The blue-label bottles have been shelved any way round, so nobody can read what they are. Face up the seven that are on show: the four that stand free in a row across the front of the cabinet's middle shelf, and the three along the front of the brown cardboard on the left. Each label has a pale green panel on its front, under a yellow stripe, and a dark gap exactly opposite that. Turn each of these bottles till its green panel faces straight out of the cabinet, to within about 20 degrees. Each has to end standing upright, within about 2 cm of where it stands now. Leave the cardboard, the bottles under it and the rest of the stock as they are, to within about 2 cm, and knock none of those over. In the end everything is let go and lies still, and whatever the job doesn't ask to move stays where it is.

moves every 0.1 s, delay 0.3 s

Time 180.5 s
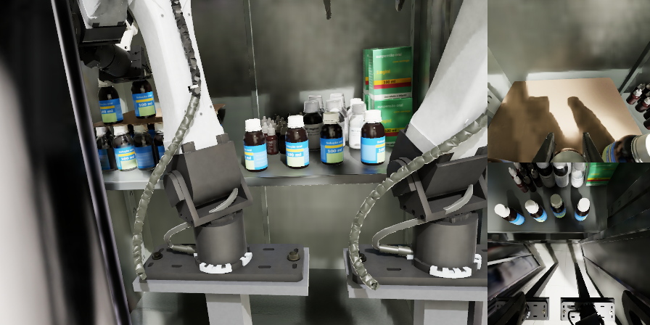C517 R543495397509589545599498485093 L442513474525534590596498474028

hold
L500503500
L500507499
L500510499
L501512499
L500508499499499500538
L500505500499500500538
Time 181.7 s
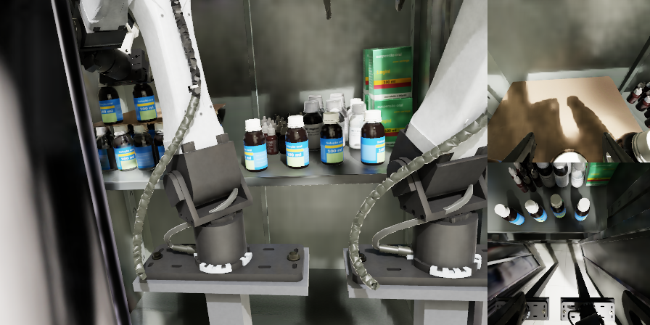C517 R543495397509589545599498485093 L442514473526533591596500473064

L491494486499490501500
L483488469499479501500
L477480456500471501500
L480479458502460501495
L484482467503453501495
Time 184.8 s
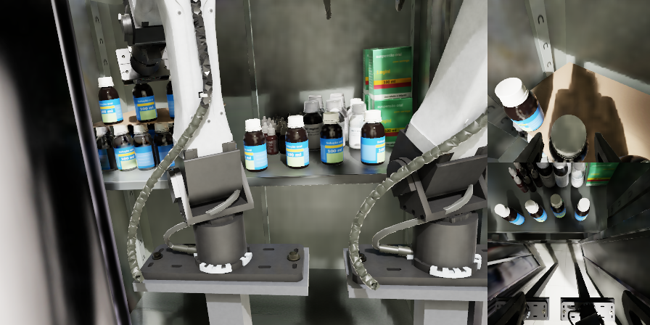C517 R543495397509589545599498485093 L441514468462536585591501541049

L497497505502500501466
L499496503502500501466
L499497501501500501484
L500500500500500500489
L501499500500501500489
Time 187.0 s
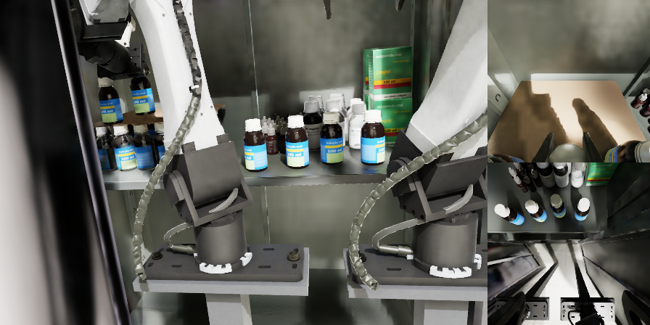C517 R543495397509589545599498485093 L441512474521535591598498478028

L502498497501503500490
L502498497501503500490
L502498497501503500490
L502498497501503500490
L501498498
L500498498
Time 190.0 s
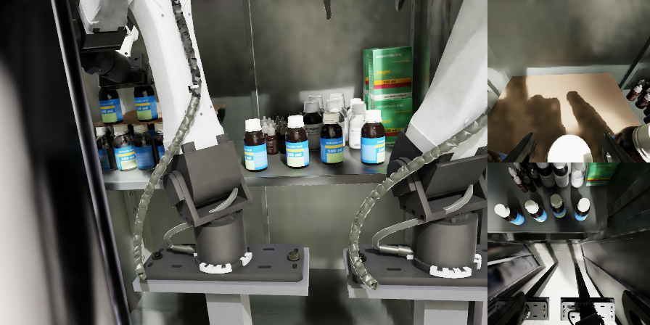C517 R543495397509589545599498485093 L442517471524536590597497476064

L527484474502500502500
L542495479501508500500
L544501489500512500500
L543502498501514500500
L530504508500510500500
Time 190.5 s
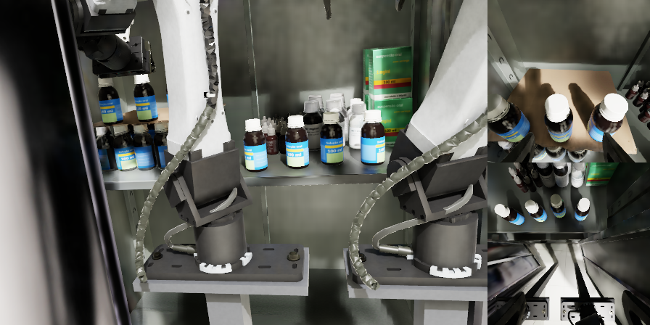C517 R543495397509589545599498485093 L445509457512534593599501487064

L519506513500506500500
L511506515500504500500
L508506515
L505500510
L503494507
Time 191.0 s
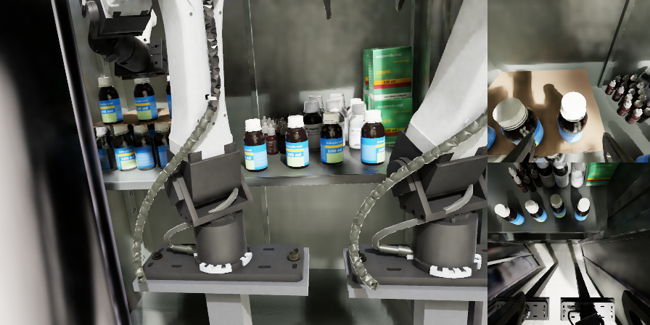C517 R543495397509589545599498485093 L457512457524534591597499475064

L501492504
L501493503
L500494503
L501494503
L500494503
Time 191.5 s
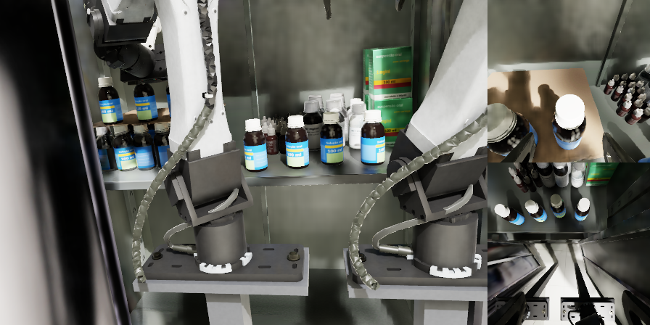C517 R543495397509589545599498485093 L458514460526534590596499473064

L500494502
L499495502
L499496501
L500497500
L500498500
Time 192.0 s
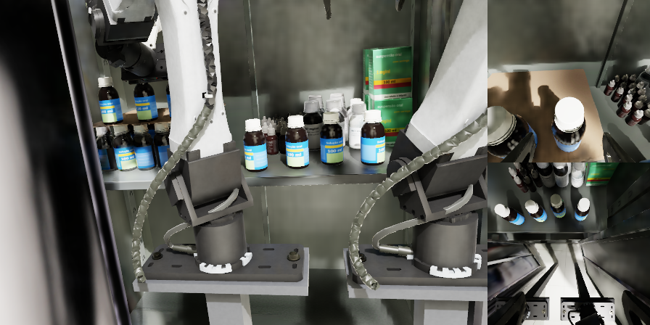C517 R543495397509589545599498485093 L458513460525534590596499473064

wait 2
L501499504
L501499508500499500500
L505502517
L506507525
L507512526
L505512524
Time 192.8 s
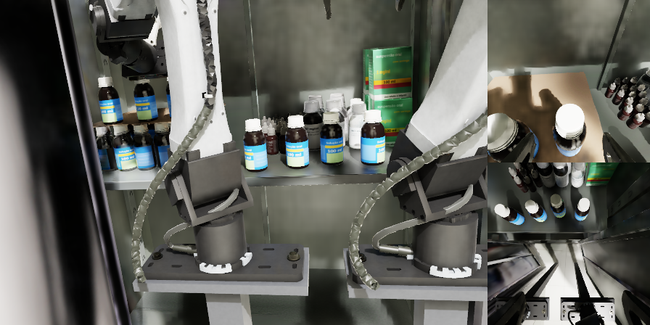C517 R543495397509589545599498485093 L459511462525533591596501474064

L502509517499499499500
L500506513
L498505507499499500460
L498505504499499500460
L498505502499500500471
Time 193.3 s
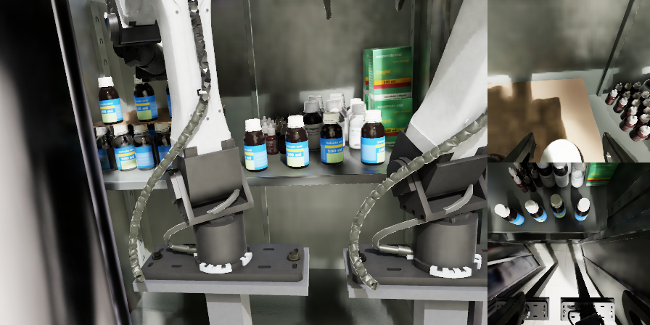C517 R543495397509589545599498485093 L463514470526534591596500473064

L499506502499500499487
L499506502499500499488
L499506502499500499489
L499506501499500500489
L498499500499499500490
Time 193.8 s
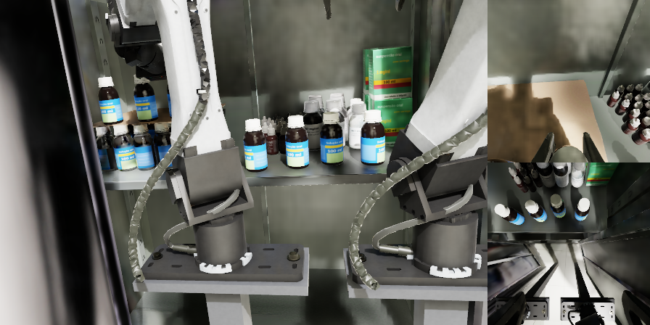C517 R543495397509589545599498485093 L462513471525533591596500473028

L498492499498498500490
L493484499499492500490
L489477500501486501490
L484481497501474501490
L481484494502463501490
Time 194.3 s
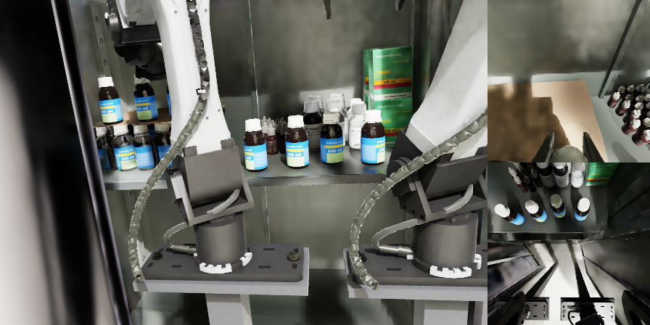C517 R543495397509589545599498485093 L462513472524534591597499475028

L479485488503454501490
L475489485504447501490
L473487486505445502490
L472485486506444502490
L476485486506449502490
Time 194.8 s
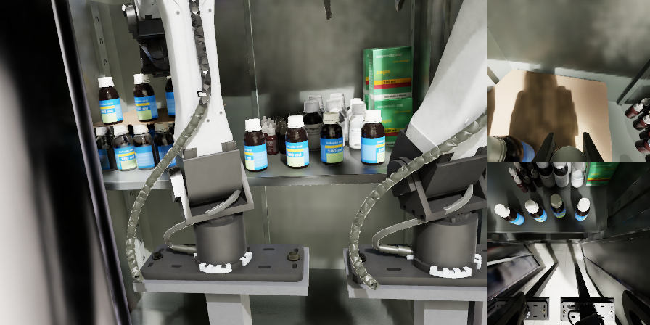C517 R543495397509589545599498485093 L460513472493539592600500507028

L479485487506454502490
L483490491505465502490
L487495492504475502490
L489498492503485501490
L491498494502491501490
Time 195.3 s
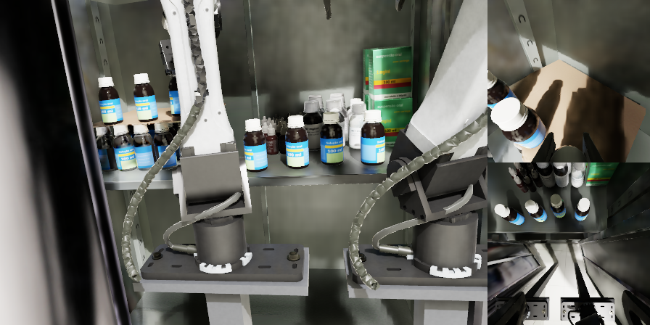C517 R543495397509589545599498485093 L458512472447537576583503556028

L493495495502494501490
L495495496502496501490
L495495496501496501490
L495495496501497501490
L495495496501497501490
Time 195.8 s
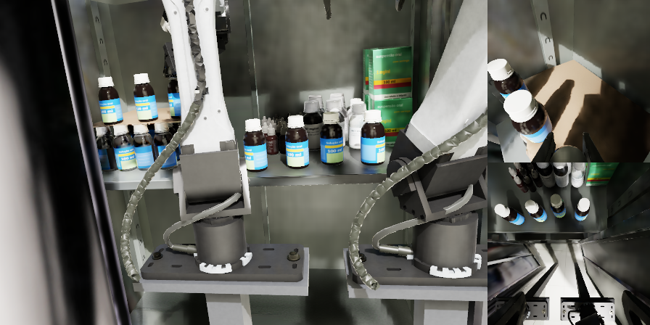C517 R543495397509589545599498485093 L457513471437536569574502567028

L496495496501497501490
L496495497501497501490
L497496497
L498496498
L499496499
L500497499
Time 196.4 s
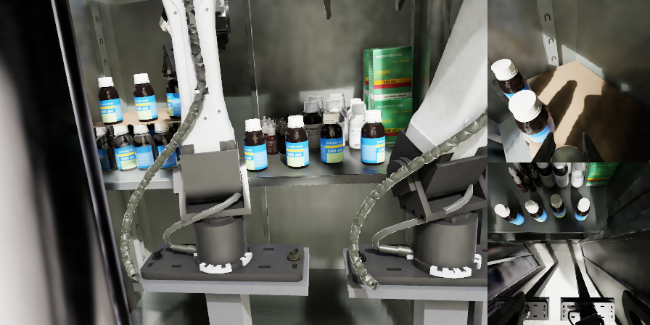C517 R543495397509589545599498485093 L456513471435535568573503568028

L500497500
L500497500
L500497500
L500497500
L500497500
L500497500
L500497500
L500498500
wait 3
L500503499
L501507499
L501509499
L500511498
L500512498499500500538
L500511498499500500538
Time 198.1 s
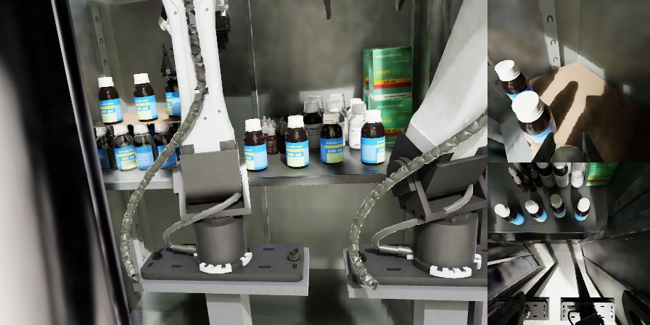C517 R543495397509589545599498485093 L456513470434535567572502569028

L501510498499500500523
L500512497
L500514497497500500500
L500515496496500500500
L504509490496500500500
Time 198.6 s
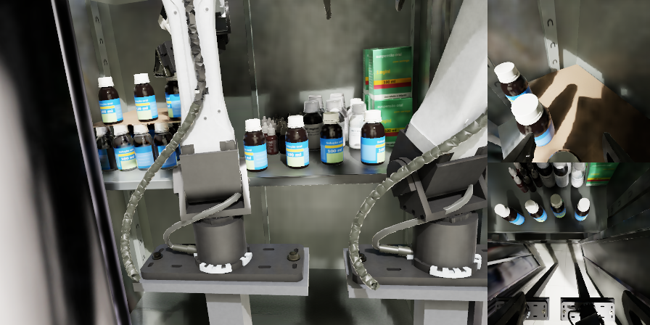C517 R543495397509589545599498485093 L456512471434533568572501569064

L507501485
L520493479499504500500
L533490475499510500500
L534495477498524500500
L530500483497537501500
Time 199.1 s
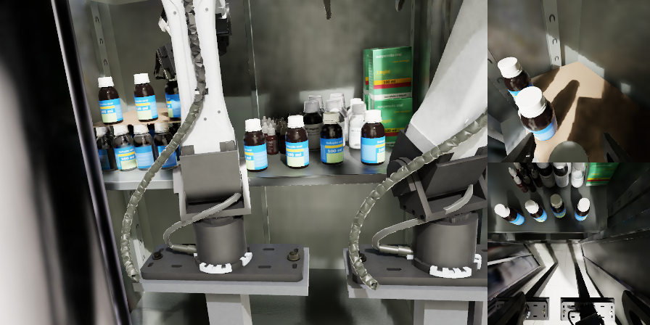C517 R543495397509589545599498485093 L457512468434533568572501569064

L520505487497546502500
L515505492498551503500
L513505495499552503500
L514505497499553502500
L510505501500548502500
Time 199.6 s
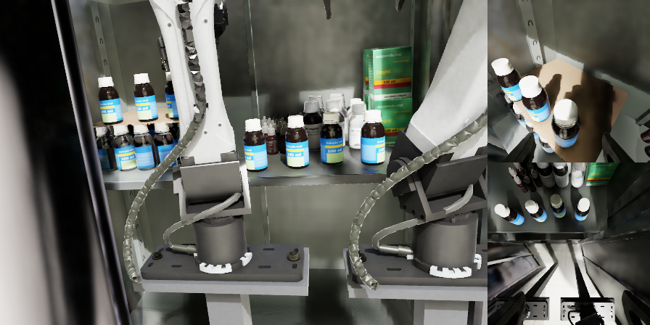C517 R543495397509589545599498485093 L464509457458533585589499545064

L506504504501544502500
L506506511500533501500
L506504515500523501500
L510504515499515500500
L509505514499510500500
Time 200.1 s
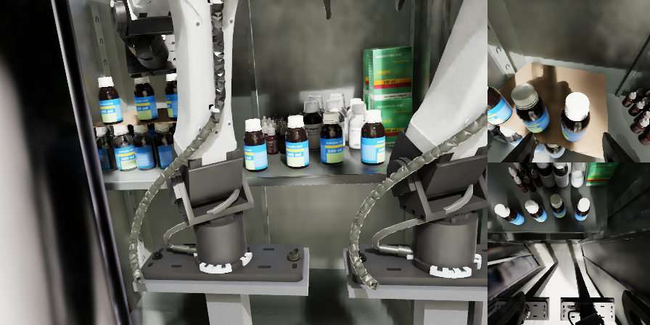C517 R543495397509589545599498485093 L457510455498533594600500502064

L507505510499507500500
L507504507499506500500
L507502506500505500500
L507501506500505500500
L506501505500505500500
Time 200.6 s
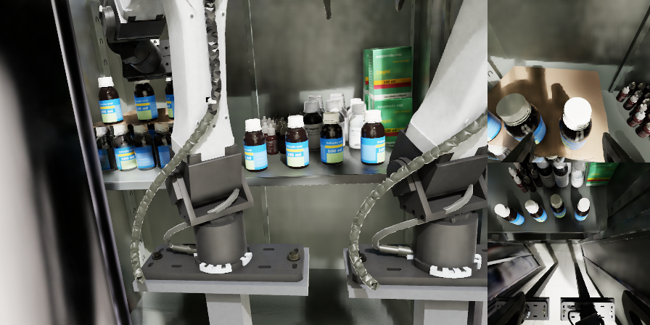C517 R543495397509589545599498485093 L457512459508534594600500491064

L506501505500505500500
L505500504500504500500
L504499503500503500500
L502499501
hold
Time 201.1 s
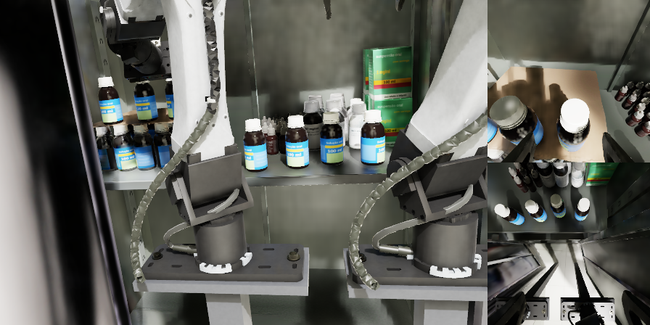C517 R543495397509589545599498485093 L457513460511534593599500489064

L500502500
L500503499
L499502499
hold
hold
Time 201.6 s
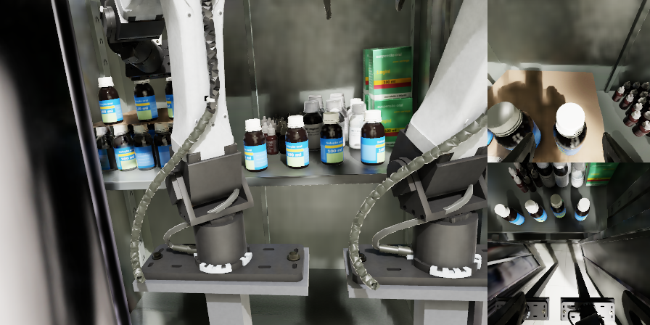C517 R543495397509589545599498485093 L458512460513534593599500486064

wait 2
L499500505500499500500
L499501509501497501500
L501503519
L503504527501497501500
L502502529
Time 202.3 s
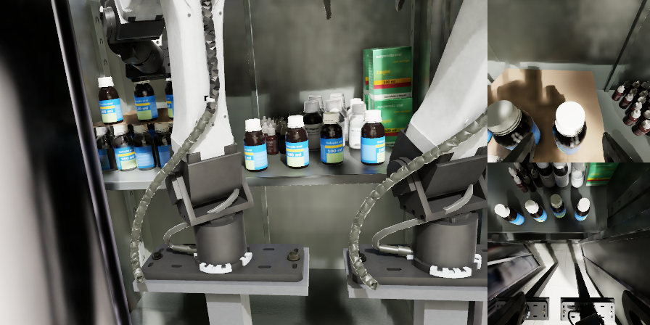C517 R543495397509589545599498485093 L459513461513535593599500486064

L500500527502497500500
L499497520503497500500
L498496515503498500500
L498495509502498500460
L497495506502498500460
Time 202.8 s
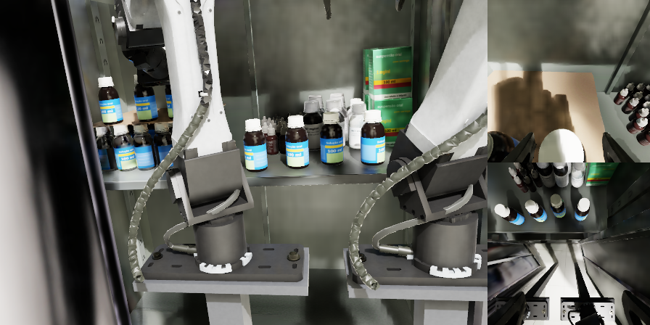C517 R543495397509589545599498485093 L461517469514537592599500485064

L497495504502498500472
L498496503502498500480
L498495503502498500480
L498495503502498500480
L498489502502497500490
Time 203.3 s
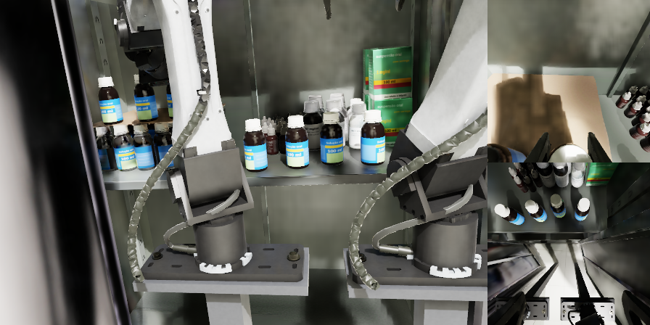C517 R543495397509589545599498485093 L461517471514536592599500485037

L497482501501497501490
L492474500502491501490
L487469499503485502490
L483477494503473501490
L480484490503463501490
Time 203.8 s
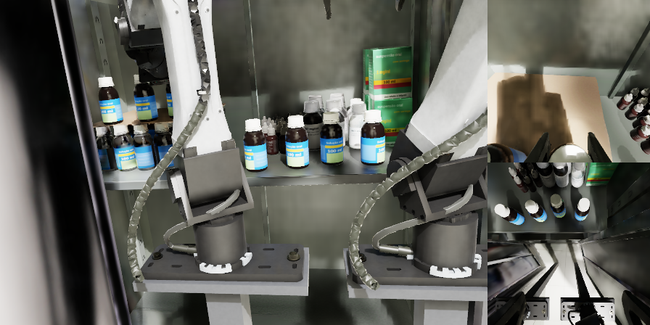C517 R543495397509589545599498485093 L461516472511537592599499488037

L479488485503453501490
L476494480503447501490
L475494481503444502490
L474492480504443503490
L477491483504448502490
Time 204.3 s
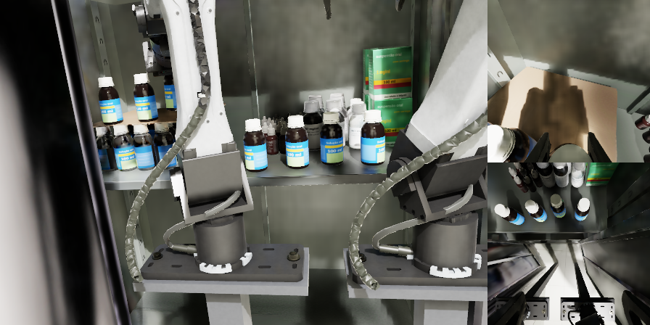C517 R543495397509589545599498485093 L459512472480538590598501521037

L480491486503453502490
L484496488503465502490
L488501489502475502490
L490505489500485501490
L492505492499492501490
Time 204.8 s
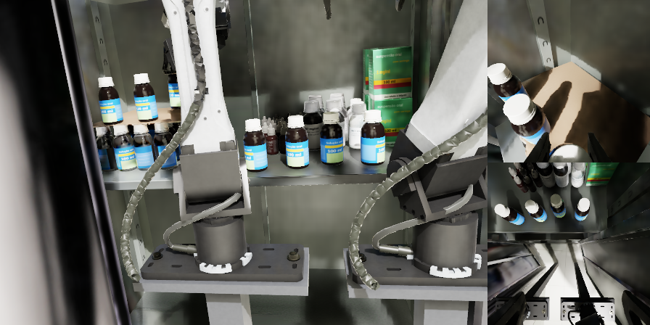C517 R543495397509589545599498485093 L458511472436535568573502568037

L494501494500495501490
L495498495500496502490
L495498495500496502490
L495498495500497502490
L495498495500497502490
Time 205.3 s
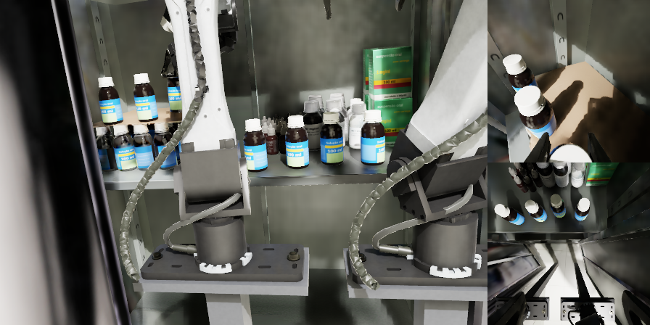C517 R543495397509589545599498485093 L456513471428535559564502577037

L495498495500497502490
L496499496500497501490
L497499497
L498500498
L499500498
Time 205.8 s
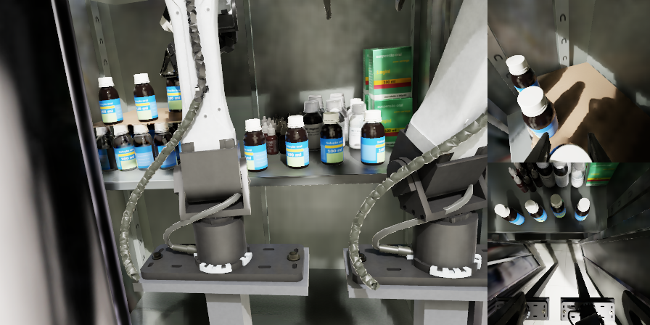C517 R543495397509589545599498485093 L456513470426534558563502578037

hold
hold
R499504507502499501500 L499506499
R499507514504499502500 L500511499
R502518528506499502492 L500515499
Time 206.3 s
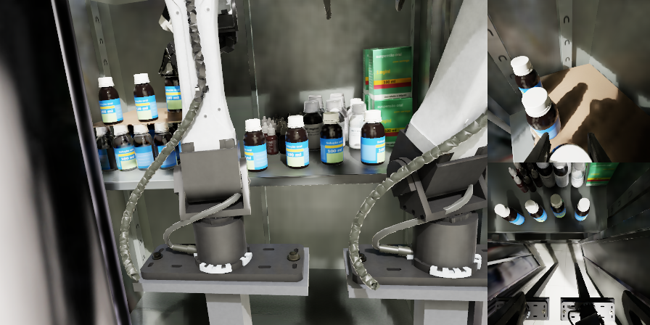C517 R543495397509589545599498485093 L455513470425534557561502579037

R505525539508499501492 L501516499499501500490
R508537550508498501487 L500511500499501500529
R510543558509498500491 L500507501500501500529
R513546561509498500486 L504499496500500500520
R514546562509497500491 L508495489
